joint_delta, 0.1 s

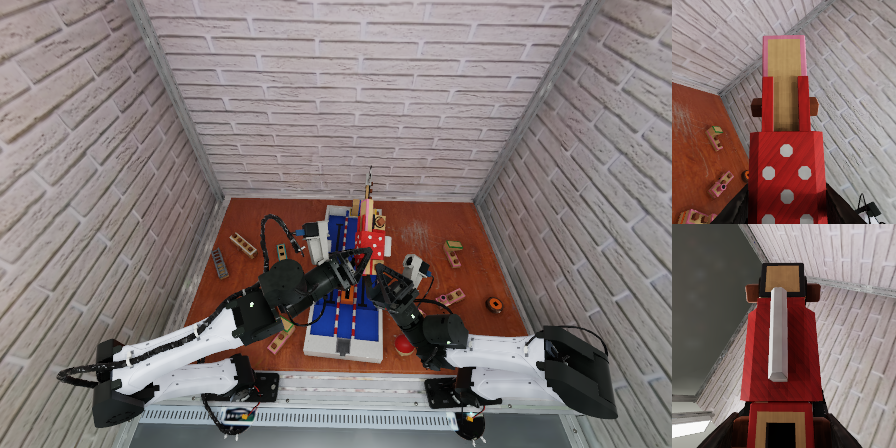R joints 62 69 22 84 15 72, 174 -30 380, 55 59 59, 47 36 -80, 53. L joints -63 57 55 5 -11 -53, 197 -4 405, 62 -79 3, -48 -35 80, 46. Camera -118 50 890, 63 1 -78, 2 -100 1

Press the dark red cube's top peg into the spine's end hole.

R505506500482467498459 L469491474545435511454
